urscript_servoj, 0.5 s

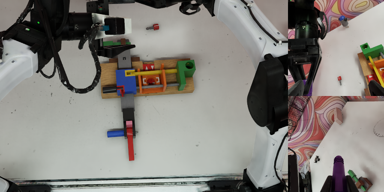R joints 17 122 103 -28 -57 10, 462 -19 208, 14 91 -40, 59 -40 -70, 21. L joints -25 98 70 -3 47 59, 372 -1 226, 23 -91 -34, -85 -1 -53, 91. Camera 0 0 854, 31 -5 -95, -3 -100 4
servoj([0.2978, 2.1210, 1.7969, -0.4802, -0.9877, 0.1748]) # right
rq_move(196) # right
servoj([-0.4296, 1.7174, 1.2289, -0.0501, 0.8274, 1.0248]) # left
rq_move(1) # left

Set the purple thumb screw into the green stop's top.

servoj([0.3131, 1.9799, 1.9128, -0.6966, -0.8158, -0.1889]) # right
rq_move(255) # right
servoj([-0.5488, 1.7486, 1.0046, 0.0358, 0.6993, 1.0338]) # left
rq_move(0) # left
